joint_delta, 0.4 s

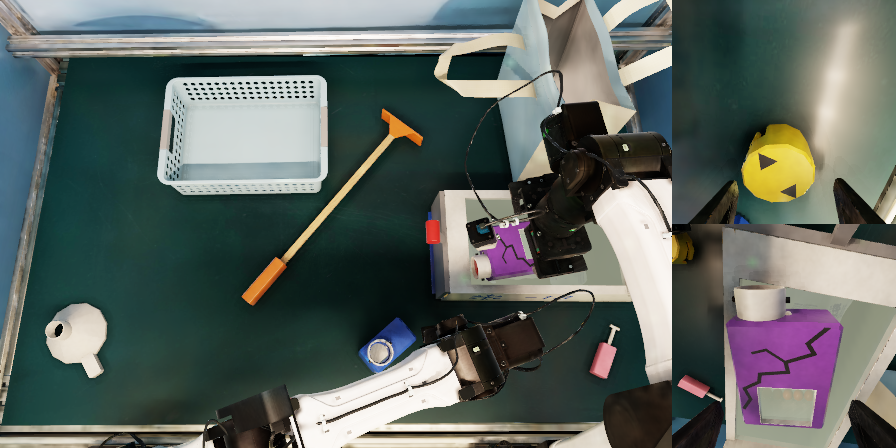R joints 4 107 98 -85 -1 -96, 338 -286 155, -5 0 -100, 99 16 -5, 91. L joints -70 142 125 -67 3 11, 161 -172 32, -1 -11 -99, -99 -15 2, 68. Camera 150 -1 853, 29 1 -96, 0 -100 -1

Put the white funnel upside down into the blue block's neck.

R500500500500500500501 L545339452447506583496
